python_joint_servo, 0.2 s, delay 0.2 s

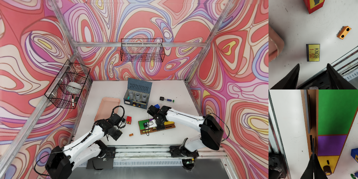R joints 49 87 56 -60 1 -50, 164 -122 70, 1 -1 -100, 99 14 0, 3. L joints -39 54 32 -57 0 2, 120 202 58, 12 -11 -99, -65 -76 0, 62. Camera -121 64 886, 64 -1 -77, -1 -100 0
right.servo_j([0.853, 1.519, 0.986, -1.049, 0.019, -0.872])
right.gripper.move(0.003)
left.servo_j([-0.674, 0.942, 0.550, -0.999, 0.003, 0.041])
left.gripper.move(0.062)

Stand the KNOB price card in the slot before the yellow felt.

right.servo_j([0.856, 1.524, 0.959, -1.017, 0.007, -0.894])
right.gripper.move(0.000)
